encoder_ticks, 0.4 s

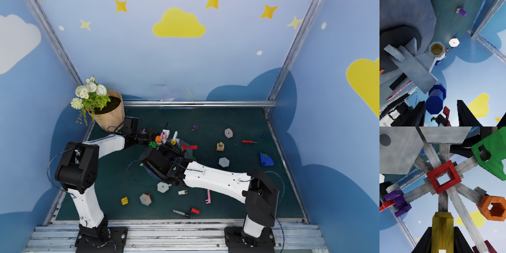R joints 66 98 79 -26 62 -108, 306 15 263, 94 -5 -33, 22 84 49, 22. L joints -12 111 68 -4 56 -88, 406 74 130, 20 -89 -41, 70 -17 70, 41. Camera -122 -54 889, 63 0 -77, 0 -100 0
2798,3161,2950,1751,2748,824,22,1907,3310,2817,1998,2684,1044,41

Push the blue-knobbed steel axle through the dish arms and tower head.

2798,3161,2950,1751,2748,824,0,1898,3320,2810,2020,2659,1028,40
